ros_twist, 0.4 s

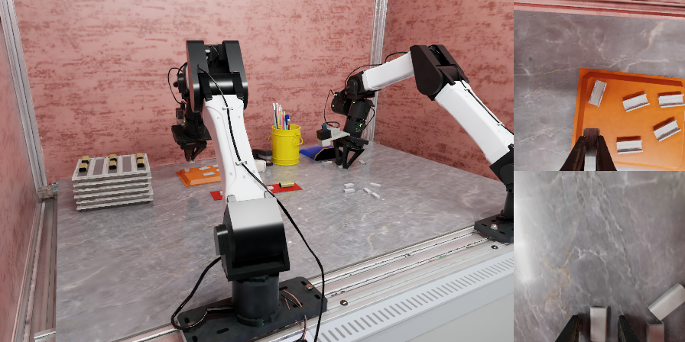R 486 -239 15, 3 25 -97, 99 -12 0, 36. L 588 217 70, 48 3 -88, 4 -100 -1, 13. Camera -370 485 360, 85 -42 -32, -44 -90 0

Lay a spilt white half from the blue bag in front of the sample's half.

right_twist: {linear: {x: 0.001, y: 0.000, z: -0.003}, angular: {x: 0.00, y: 0.01, z: 0.01}}
right_gripper: {position: 0.036}
left_twist: {linear: {x: 0.002, y: 0.000, z: 0.001}, angular: {x: 0.00, y: 0.00, z: 0.00}}
left_gripper: {position: 0.007}
